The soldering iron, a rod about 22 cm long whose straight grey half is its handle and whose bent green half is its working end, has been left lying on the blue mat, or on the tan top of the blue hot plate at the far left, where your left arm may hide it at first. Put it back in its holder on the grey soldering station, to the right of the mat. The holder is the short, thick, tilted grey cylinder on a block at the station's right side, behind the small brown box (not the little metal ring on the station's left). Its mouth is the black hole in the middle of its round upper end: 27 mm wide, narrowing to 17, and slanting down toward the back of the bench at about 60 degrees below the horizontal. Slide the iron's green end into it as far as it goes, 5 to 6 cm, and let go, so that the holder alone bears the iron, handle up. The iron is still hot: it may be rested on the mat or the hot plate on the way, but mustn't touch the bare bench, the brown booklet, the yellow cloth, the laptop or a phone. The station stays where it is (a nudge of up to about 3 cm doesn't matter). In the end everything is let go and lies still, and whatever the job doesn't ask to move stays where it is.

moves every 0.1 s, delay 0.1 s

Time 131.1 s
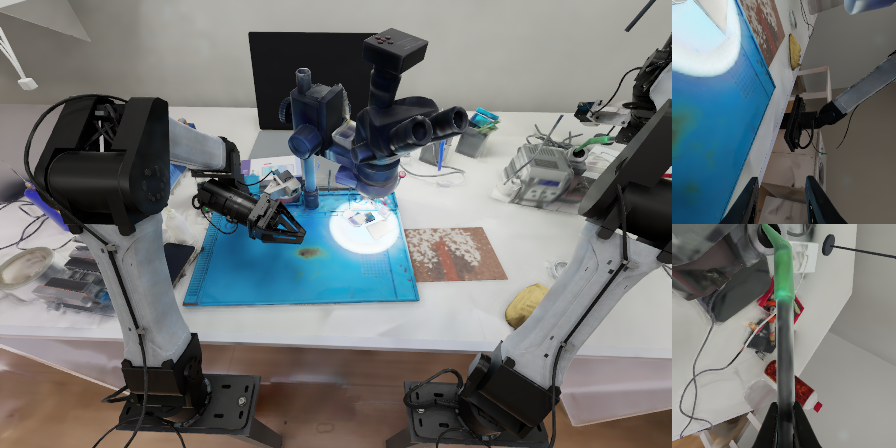C549 R657583377570564532543427553011 L484612337589534470523409467036

R511494496500504496490
R510493496500504496490
R510493495500504496490
R509493495500504496490
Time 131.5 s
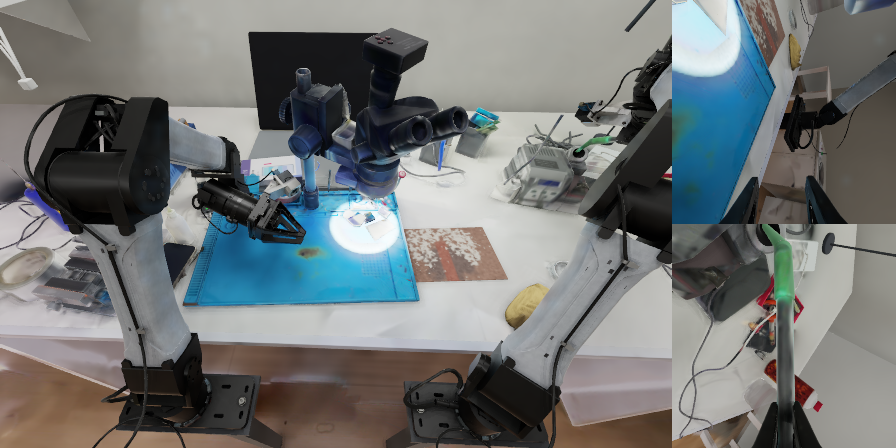C549 R658583377570564531543427553011 L484612337589533470523409467036

R507495497500503497490
R504497498
R501499500
hold
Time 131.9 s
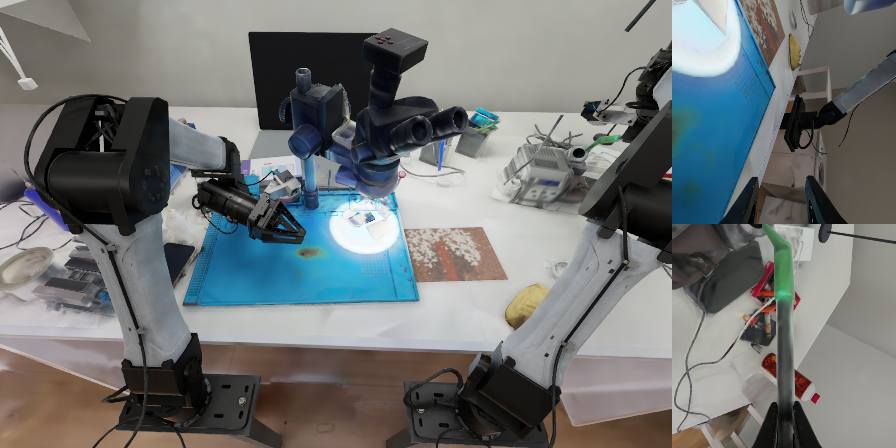C549 R660582375573562529542425552011 L484612337589533470523409467036

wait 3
R497501504
R496502508
R496503508
R496504506
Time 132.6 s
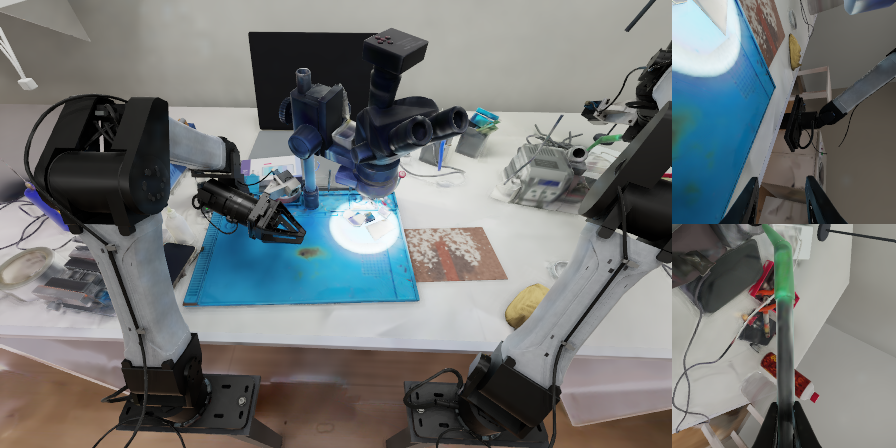C549 R661581376574561529542425551011 L484612337589533470523409467036

R495506505
R495507506
R495510508
R495511509
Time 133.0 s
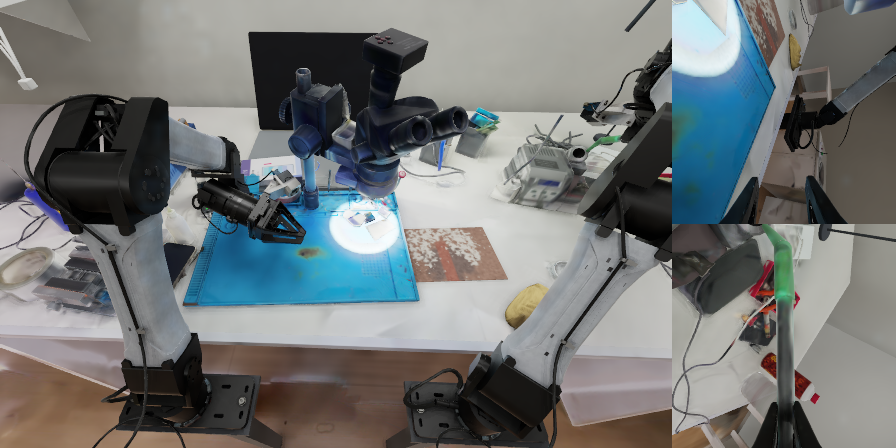C549 R661583377574561529542425552011 L484612337589533470523409467036

R495513510
R495512508
R495513507
R495514506
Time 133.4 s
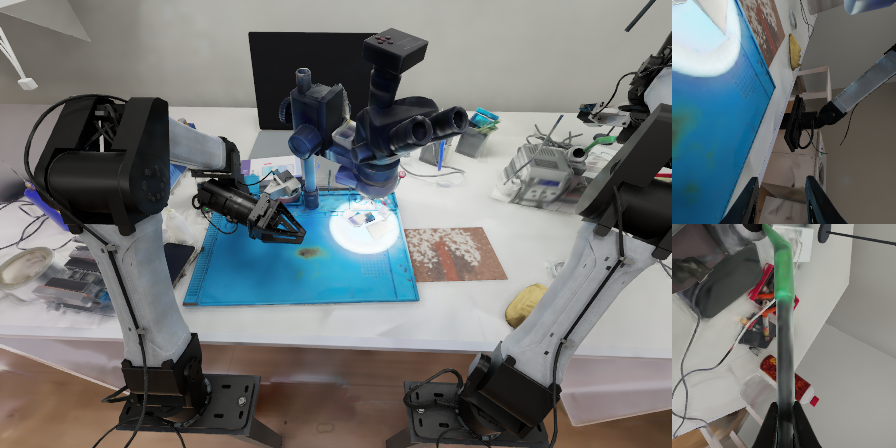C549 R661584378574561529541425551011 L484612337589533470523409467036

R496517507
R495517507
R495517506
R495517506
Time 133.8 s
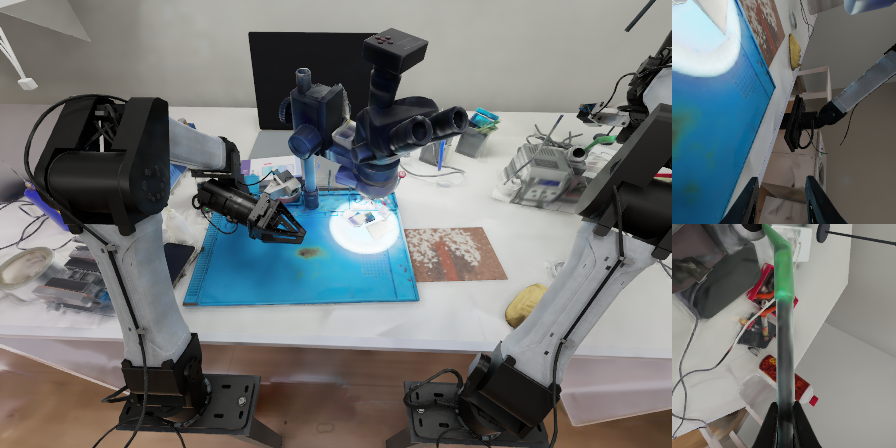C549 R661584378575560529541424551011 L484612337589533470523409467036

R495517505
R495517505
R495517505
R494516504499500503490
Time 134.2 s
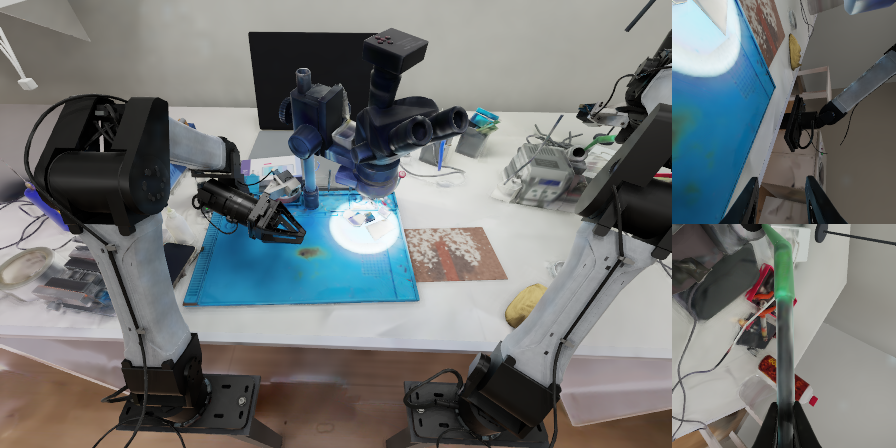C549 R662584379575559529540424550011 L484612337589533470523409467036

R495515502498500503490
R495514501497499503490
R495514500497499503490
R495513500497498503490
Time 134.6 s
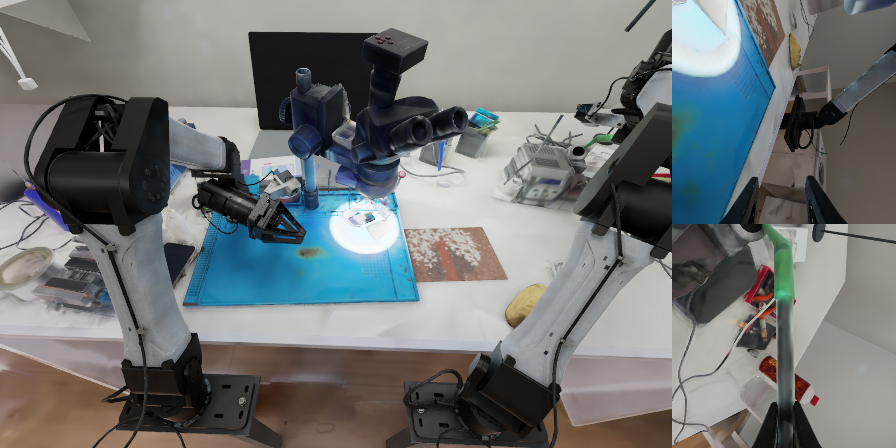C549 R661585380576558529541423548011 L484612337589533470523409467036

R498505499497498503490
R499497497496498503490
R501489495496498503490
R503483494496498503490
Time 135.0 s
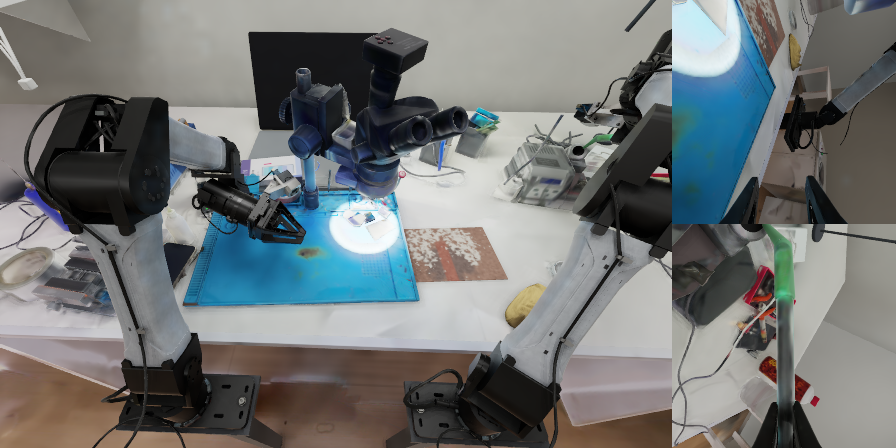C549 R662585380576559529541423548011 L484612337589533470523409467036

R500486491497498502490
R496488489498498502490
R494491486
R493492484
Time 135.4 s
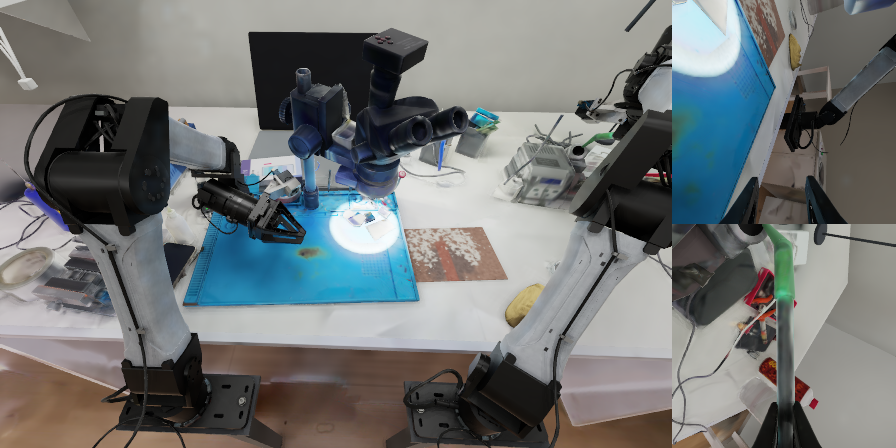C549 R662584381574560529542424550011 L484612337589533470523409467036

R492492483
R492487484
R494476485
R494475485
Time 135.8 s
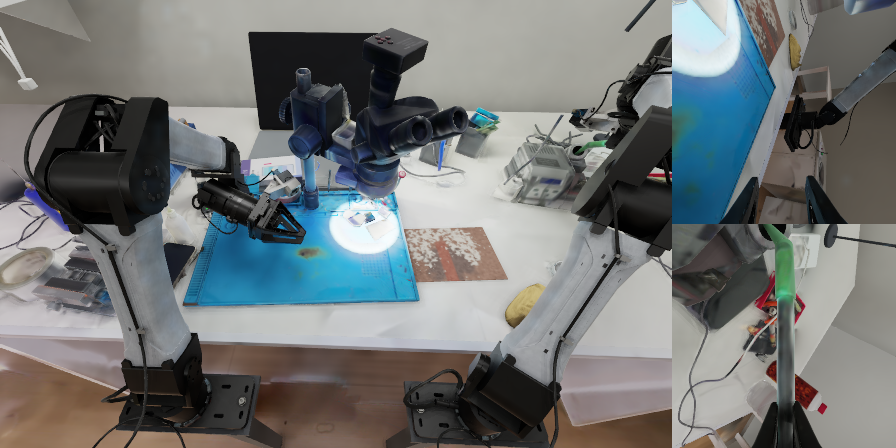C549 R660589380573562529544426550011 L484612337589533470523409467036

R495476486
R496476487
R496476487
R496476487
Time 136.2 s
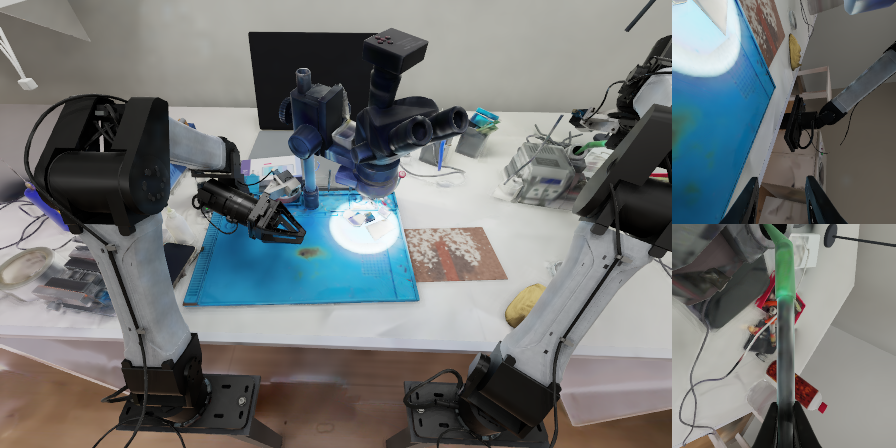C549 R660588380573562529544425550011 L484612337589533470523409467036

R496477487
R498481490
R501487496
R503494500
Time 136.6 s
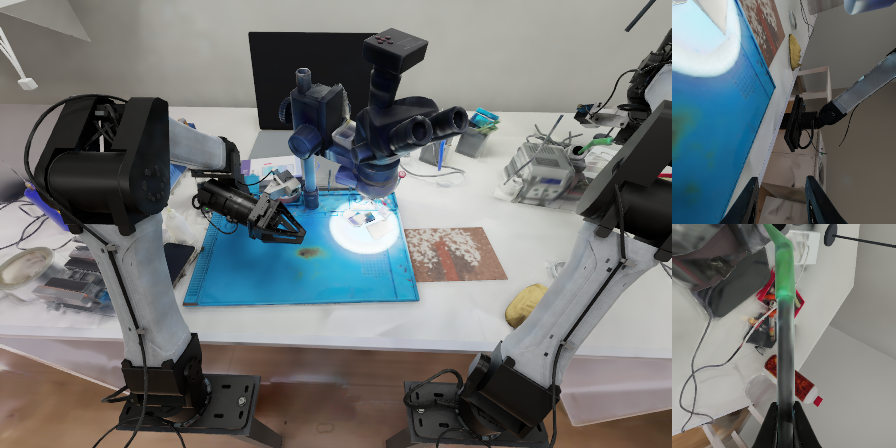C549 R658583376573563529543427553011 L484612337589533470523409467036

R503500503
R502500504
R502500503
R502500503
R502500503
R502500503
R502500503
R502500503
R501501503
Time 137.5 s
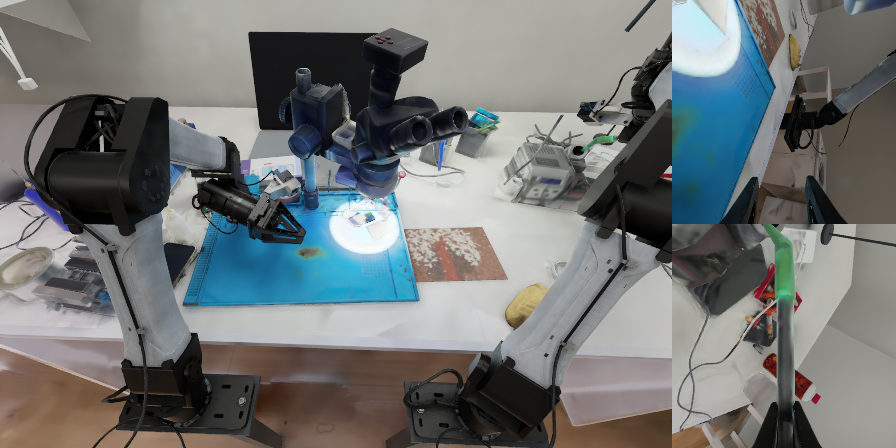C549 R659582376573562529542426552011 L484612337589533470523409467036

R501501502
R501502502
R501502501
R501503501
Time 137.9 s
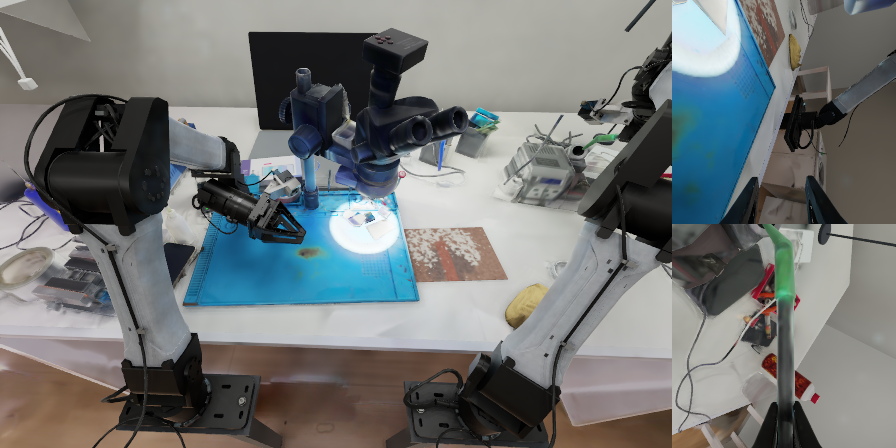C549 R659581376573561529542425551011 L484612337589533470523409467036

R500504501
R500504501
R500503501
hold
hold
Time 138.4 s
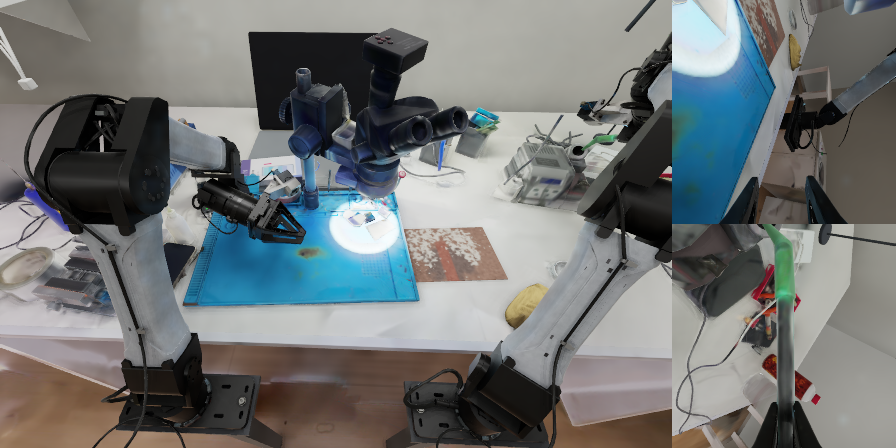C549 R659582377573562529542425551011 L484612337589533470523409467036

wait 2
R500501501
R501502502
R501505503
R501508504
R501511505
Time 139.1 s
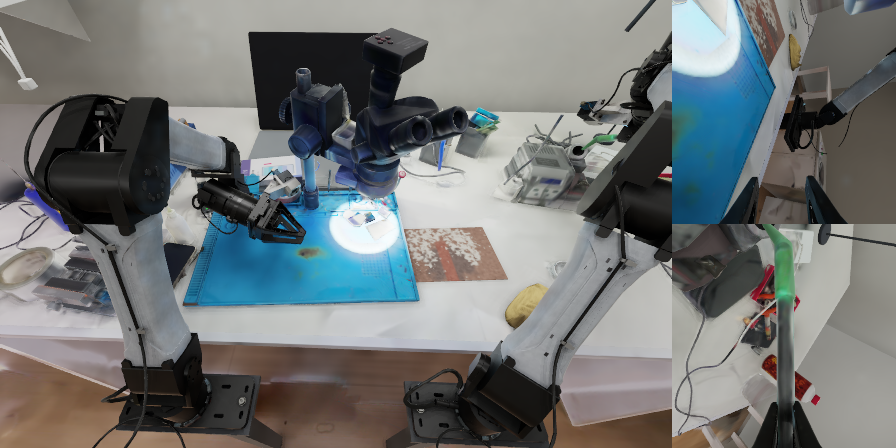C549 R660583377573561529542425551011 L484612337589533470523409467036

R500512506
R500513506
R500511504
R500513503
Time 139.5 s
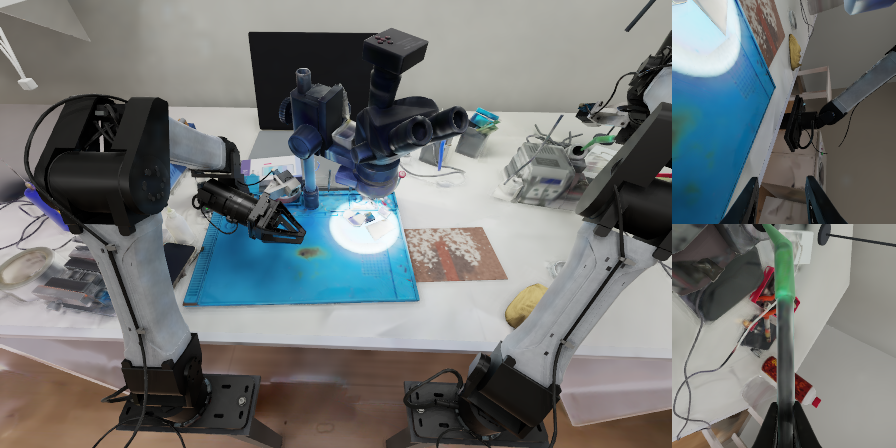C549 R660584378574561530542425550011 L484612337589533470523409467036

R499515502
R499517502
R498517501
R498514501
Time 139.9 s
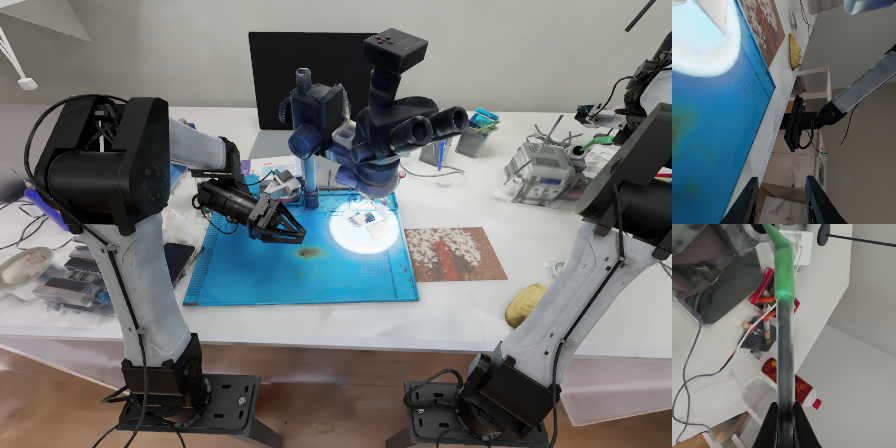C549 R661586379574561530542424550011 L484612337589533470523409467036

R498511501
R498510501
R497510500
R497511500
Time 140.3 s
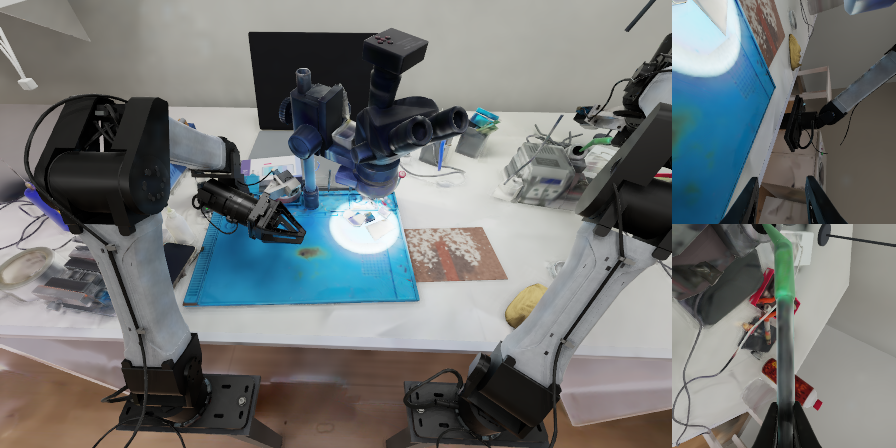C549 R661586379574560530542424550011 L484612337589533470523409467036

R497510500
R498506500
R499502500
R499502499
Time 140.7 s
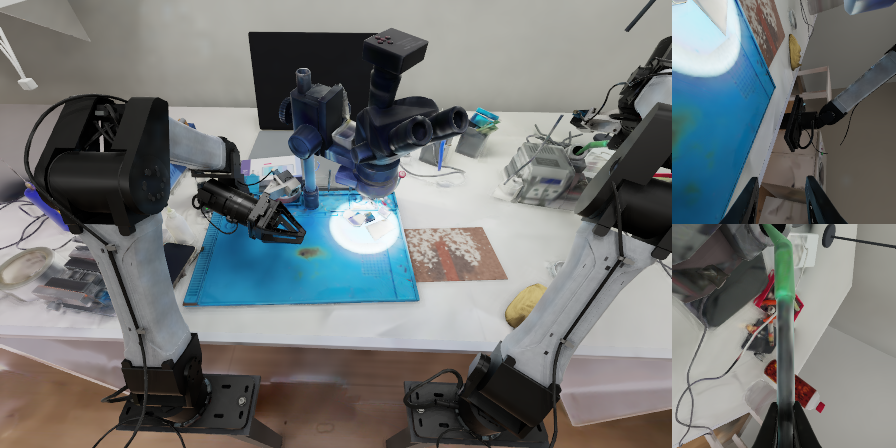C549 R660588379573561530542425551011 L484612337589533470523409467036

R500502499
R500502499
R500502499
R500502499
